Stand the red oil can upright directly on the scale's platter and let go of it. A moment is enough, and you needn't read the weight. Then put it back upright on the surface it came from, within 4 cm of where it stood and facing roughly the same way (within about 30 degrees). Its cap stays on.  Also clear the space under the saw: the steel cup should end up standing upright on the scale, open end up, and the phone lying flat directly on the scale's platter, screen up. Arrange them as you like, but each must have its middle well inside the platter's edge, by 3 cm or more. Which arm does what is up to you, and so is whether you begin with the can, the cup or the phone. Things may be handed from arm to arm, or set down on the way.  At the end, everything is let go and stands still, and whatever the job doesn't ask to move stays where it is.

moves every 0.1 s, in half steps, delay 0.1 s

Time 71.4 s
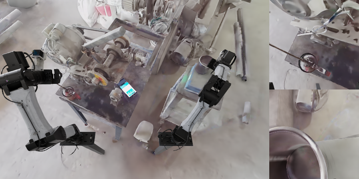C560 R642712421519572567586520453039 L395652358501578563600499499095

R472402434504500487500
R453432441501498486506
R442460447497496484506
R441484456495496483500
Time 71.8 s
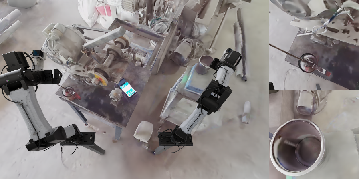C560 R636698409522569569587518454044 L395652358501578563600499499095

R439490464495494483500
R439486468495494481500
R443480467497494480500
R466478480501496482500
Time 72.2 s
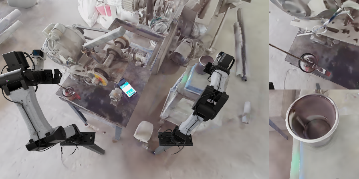C560 R624699402521572566590513458044 L395652358501578563600499499095

R464482478499496484508
R457488475499496484508
R440490470497492484505
R456486481500494486500
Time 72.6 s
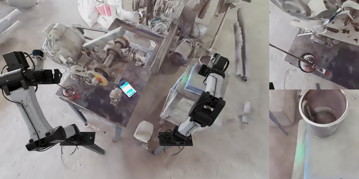C560 R612698396520572566592508463052 L395652358501578563600499499095

R456484483500494486505
R452492480498492488505
R434502471496488489500
R454498482498492490500
